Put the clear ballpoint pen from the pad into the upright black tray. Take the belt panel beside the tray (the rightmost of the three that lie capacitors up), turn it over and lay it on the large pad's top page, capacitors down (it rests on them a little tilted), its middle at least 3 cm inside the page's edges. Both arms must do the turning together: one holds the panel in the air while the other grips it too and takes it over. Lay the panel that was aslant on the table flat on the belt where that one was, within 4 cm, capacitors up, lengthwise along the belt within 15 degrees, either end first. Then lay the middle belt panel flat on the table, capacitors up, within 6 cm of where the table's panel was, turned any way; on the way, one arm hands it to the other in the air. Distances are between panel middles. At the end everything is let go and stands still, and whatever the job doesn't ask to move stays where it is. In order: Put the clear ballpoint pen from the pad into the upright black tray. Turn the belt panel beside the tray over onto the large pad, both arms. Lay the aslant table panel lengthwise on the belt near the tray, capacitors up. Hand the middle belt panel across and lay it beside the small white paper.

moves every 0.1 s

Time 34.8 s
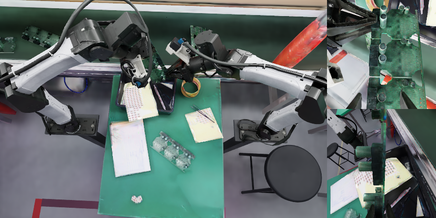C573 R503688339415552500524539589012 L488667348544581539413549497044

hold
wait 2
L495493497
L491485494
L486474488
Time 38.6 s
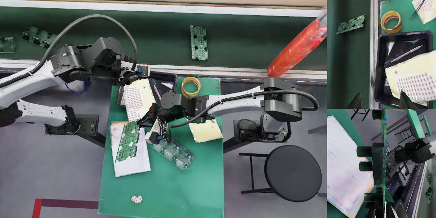C573 R476710294413546481451425544012 L477681337557577528495537407044

R487519489521491503490 L502516500486486491500
R487520491521491503490 L502516499486486491500
R487521492521492503490 L503517499486486492500
R487522494522492502490 L502517500486486492500
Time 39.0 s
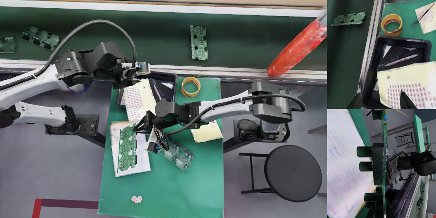C573 R472716290414548481449418524012 L478687336560575527511526404044

R487522497522492502490 L502517500486486492500
R487522501521493502490 L502516500487487492500
R488522503520494502490 L502515500487487492500
R490523504517495501490 L502514500488489493500
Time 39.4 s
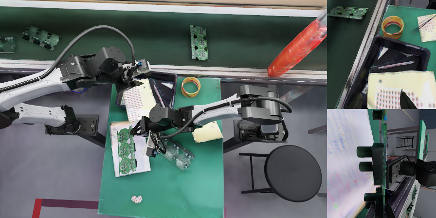C573 R468722289415551484448415504012 L479692336562574526525513404044

R492521503513496501490 L501512500489490495500
R494518503510497501490 L501510501491492496500
R496512503507498501490 L501506502494494497500
R498510502505499500490 L501504502495496498500
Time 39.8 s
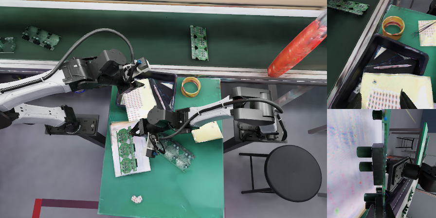C573 R467727290415551486449414494012 L480695336563573525532505406044

R498510502 L502503502496497498500
R499513501 L502504502497497498500
R500516501 L502505502497497499500
R500516501 L501505502497497499500
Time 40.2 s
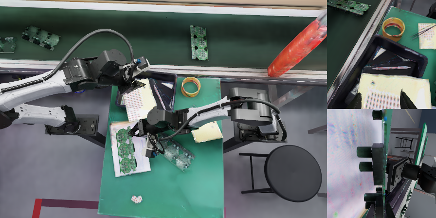C573 R466728290415551486450414493012 L480695336564572526535502406044

R501515501 L502504503497498499500
R502513501 L501504502
R502510501 L501504502
R502509501 L501504502
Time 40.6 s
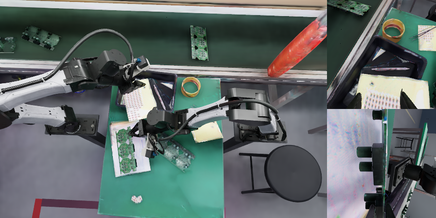C573 R466729290415551486450414493012 L481695336564572525536500407044

R502509501 L500504502
R502509501 L500504502
R503509501 L501504501
R503508501 L501504500
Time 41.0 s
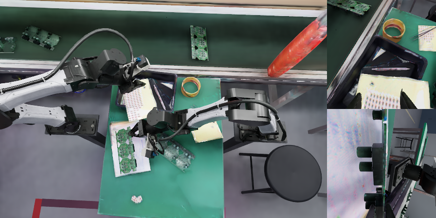C573 R466730290415550486450414492012 L481695337564572525537500407044

R503508501 L501503500
R503508501
R503508501
R503507501
R503507501
R503507501
R503507501
R503507500
R503507501
R503506501
R503506500
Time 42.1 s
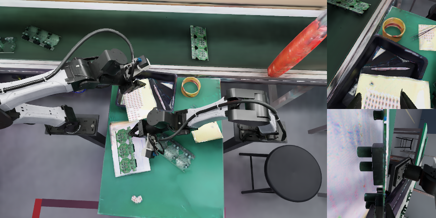C573 R466730290415550486450414492012 L481696337564573525537499407044

R502505501499500499538
R502505500499500499538
R501500501499501500524
R498492501
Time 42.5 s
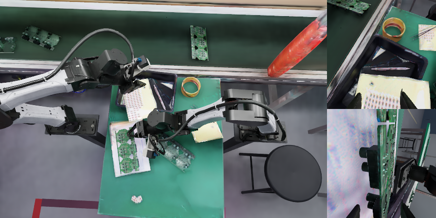C573 R467733290416552486449415492047 L481696337564573525537499407044

R498492501
R499492501
R503478501499500503500 L501502497500499501500
R507463502499500506500 L502504494499498502500
R508457503499501507500 L502505494499497502500
R515452505500501508500 L503507489499496503500
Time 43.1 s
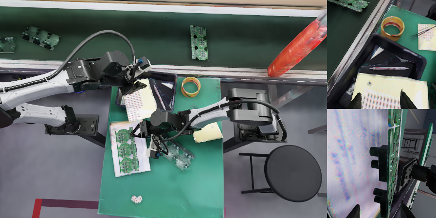C573 R471733290417554486446416492047 L482697335563574524537498407044

R521445507500501509500 L503509486499494504500
R526440508496504508500 L503511483498493504500
R526438508492507507500 L502512483497491504500
R527442510487512505500 L502510483497490504500
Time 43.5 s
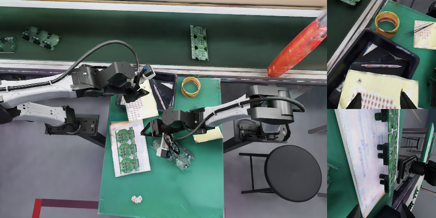C573 R483727290418556487444417497047 L484700329560576524541497409044

R528446512484516503500 L503509482497489504500
R529449513482519502500 L505505482497489502500
R530450513481520502500 L508500483498489500500
R530451513480521502500 L510497483498488499500
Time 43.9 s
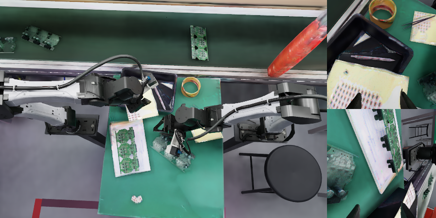C573 R496721291422562491438424519047 L485705321554580525547496412044

R530453513480522502500 L511497482498488499500
R529454513480522503500 L513498481498488499500
R529455513480522503500 L513499480498488499500
R527455513479523503500 L515501478498488499500
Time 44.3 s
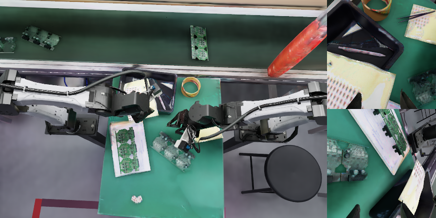C573 R509715293426567496439435545047 L488709312549583526554494416044

R525454514479523504500 L517502476499488499500
R519446514480523506500 L519503475499489499500
R514439514480523508500 L521503474499489499500
R502442511486517511500 L516498484500490498500
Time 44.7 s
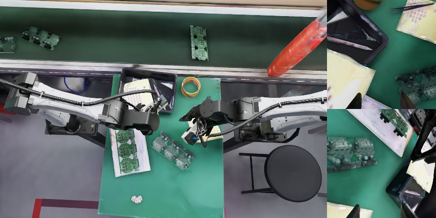C573 R519709296430571499447449568047 L492714303544586527561494421044

R501442511486517512500 L518498482500490497505
R510449512485518508500 L520500478501490497505
R516449513483521507500 L524504470501491497500
R514445513483522509500 L524507469501490498500
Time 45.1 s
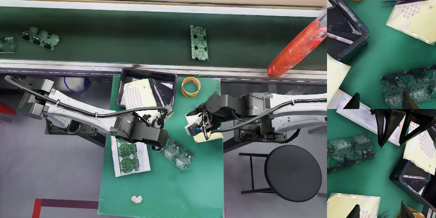C573 R526704298434575502459462583047 L497718294541586529566494425049

R514447512483523508500 L524506470501489498500
R515451512482523507500 L526505469501489497500
R514454511483523507500 L524505469502490496500
R512456510484522507500 L521505472502491496500
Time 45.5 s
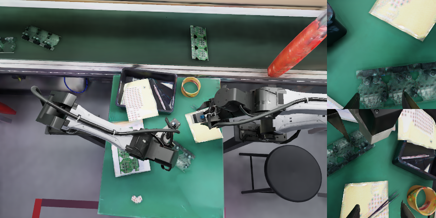C573 R534700301440580504477478595047 L504724283537587532572495431049

R506459507488517508500 L515502481503492496500
R504462507490515509500 L513500485503493497500
R504465506491514508500 L511499487504494498500
R504466505491513508500 L511500486504495497500
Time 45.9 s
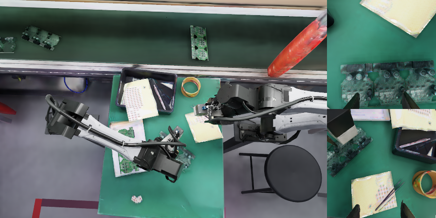C573 R537698302444583505490488599047 L507726278535587535576495435049

R502465504492511509500 L510500488503496497500
R499467503495508510500 L507497493503497498500
R499470502496506509500 L507495494503498498500
R500474502496506508500 L506494494504498497500
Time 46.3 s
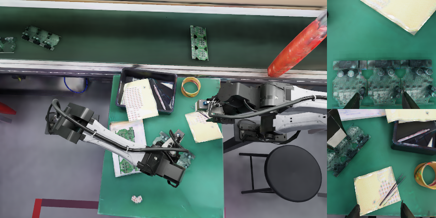C573 R540698303447585505500494600047 L508728275534587536578496437049

R500476502495506507500 L506495492504498498500
R499478502495506506500 L505495492504498498500
R498479502495506506500 L507495492503498498500
R496477501496505507500 L506494494503499497500
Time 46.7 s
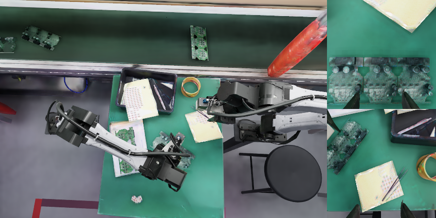C573 R541699303451587505505497600047 L509729273533587538579496439049

R495474501497503509500 L505494496503500497500
R494473501498502510500 L504494498503500498500
R494472501499501510500 L502494499504500499500
R494472500500500510500 L503494498504500498500
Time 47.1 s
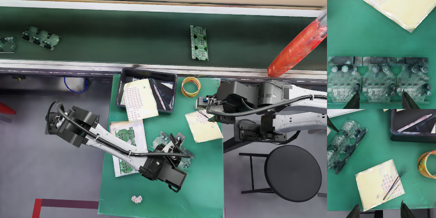C573 R542700303452588504508499600047 L509729273533586538579496439049

R493472500500500510500 L504494498503500498500
R495478500500500509500 L503495498503500498500
R498485500500500506500 L502497500
R498492500500500504500
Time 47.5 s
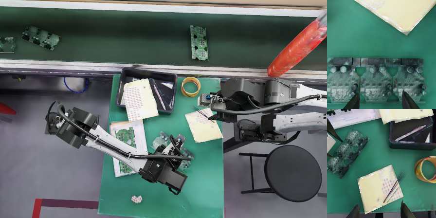C573 R541694303446584505508500600047 L510728272535585540579496439049

R498496500
R499498500
hold
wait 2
L501506504500501503500
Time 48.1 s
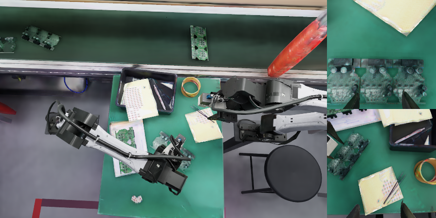C573 R540693303444583505508500600047 L510728272535584541579496439049

L503512510502501505500
L505518514502501506500
L506518515502502506500
L506513515501501505500
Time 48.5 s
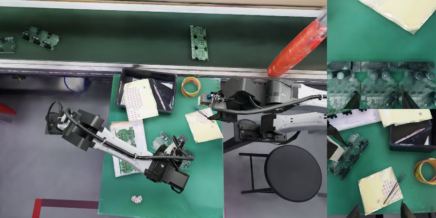C573 R540693303444583505508500600047 L511733274531585543579503438049

L504510512500501504500
L503509509
L502510508
L501511509
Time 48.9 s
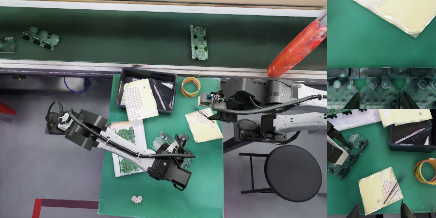C573 R540693303444583505508500600047 L512734275531585543578503438049

L498514510500500503500
L496514509500500504500
L497514508500500504500
L500512507499500502500
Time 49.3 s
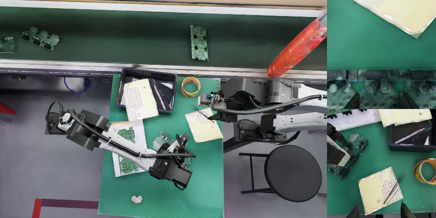C573 R540693303444583505508500600047 L513736276531585543578504438049

L500509507
L499507507
L497508508
L497507508
L497507508
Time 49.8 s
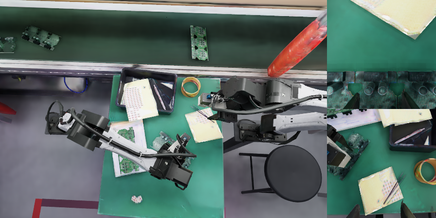C573 R540693303444583505508500600047 L513736276531585543578503438049

L497508507
L497506505
L497504502
L498502500
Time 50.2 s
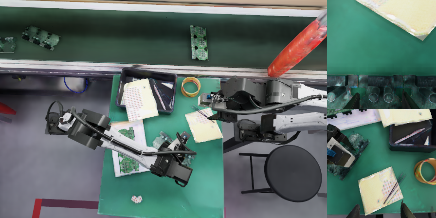C573 R540693303444583505508500600047 L513738278529585543578504438049

hold
hold
hold
hold
L501499501500500500492
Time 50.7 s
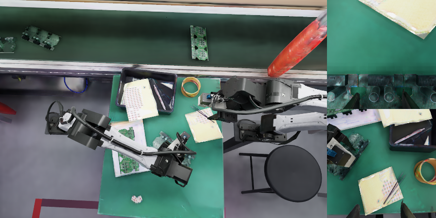C573 R540693303444583505508500600047 L512738278529586543578504438047

L501499501500500500492
L501499500500500500485
L501499500500500500485
L500499499500500500485
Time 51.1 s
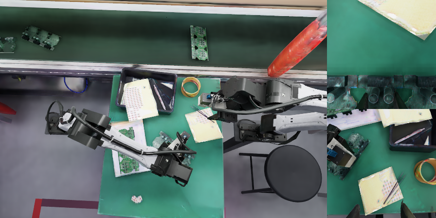C573 R540693303444583505508500600047 L513738278529586543578504438028

L500499499500500500485
L500499499500500500485
L500499499500500500492
L500499500500500500492
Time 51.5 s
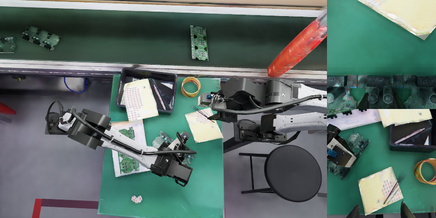C573 R540693303444583505508500600047 L513738278529586543578504438026

L507482497499500496492
L512464495497500493490
L513454495497500492490
L511449496497500492490
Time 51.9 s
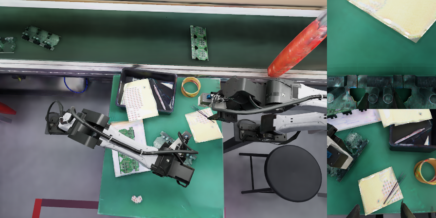C573 R540693303444583505508500600047 L514734277529586542578504438026

L503444503499499493490
L497439510501498494490
L493439517502496494490
L492441523504495494490
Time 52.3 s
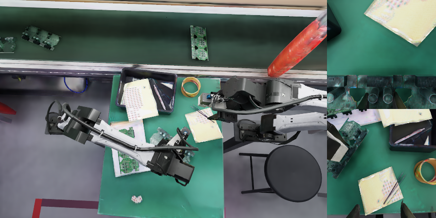C573 R540693303444583505508500600047 L510723280525586544579508439026

L487453530505494495490
L483463534506494496490
L485472528505495496490
L482478531504495497490
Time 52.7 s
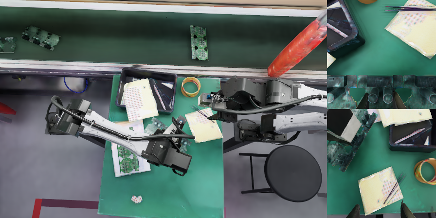C573 R540693303444583505508500600047 L506716289522585549581511443026

L480480535503494496490
L478478541502493495490
L479476542502494494490
L480477541502494493490
